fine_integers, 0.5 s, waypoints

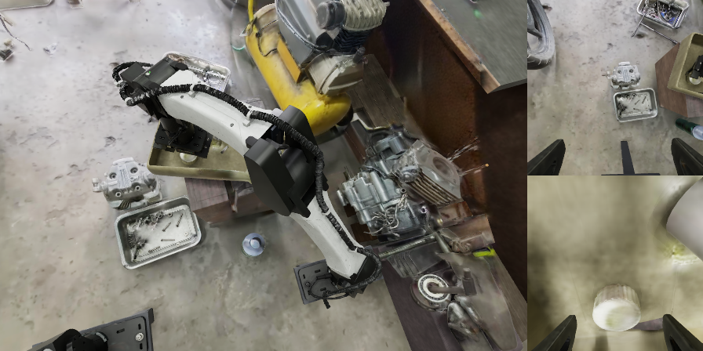R 378 24 355, -1 -1 -100, -42 -91 1, 76. L 282 311 635, 49 -1 -87, -2 -100 0, 94. Camera 88 -22 928, 30 -20 -93, -25 -96 13
37753,2392,35459,30558,-6696,-52,7628,28160,31122,63455,30353,-381,7900,9400

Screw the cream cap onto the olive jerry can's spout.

37844,2687,34075,30646,-6756,-44,7598,28158,31121,63457,30353,-382,7901,9400
